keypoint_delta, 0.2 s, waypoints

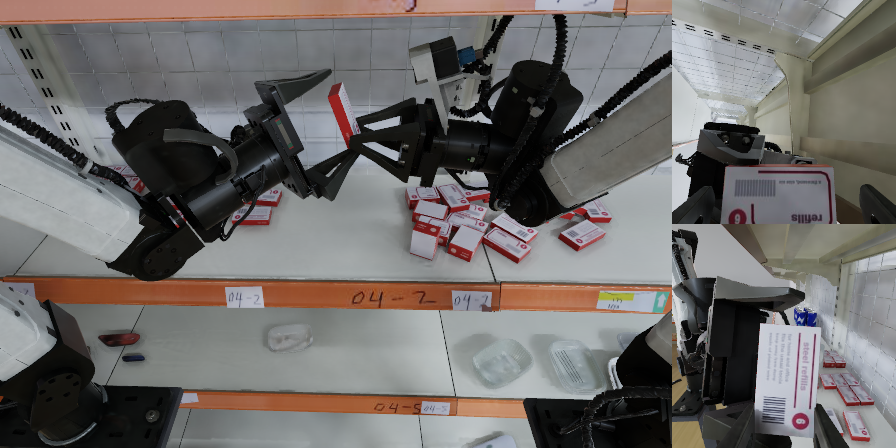R 23 238 423, -99 -11 9, 9 0 100, 36. L -5 215 423, 80 -24 55, -35 -93 11, 93. Camera 473, -2 67 74, 100 3 0

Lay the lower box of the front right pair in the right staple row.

R500500500501500514499500486 L499502501501499501501509499
